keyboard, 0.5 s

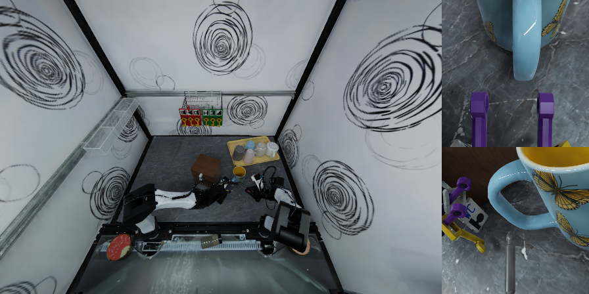R 168 802 326, -81 45 38, 58 47 67, 13. L 22 809 327, 48 68 56, 76 0 -65, 40. Camera 892, 1 77 64, 100 -1 0

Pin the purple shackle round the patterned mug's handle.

R> r2 w1 i1 x13 L> d16 f8 w17 q2 x11
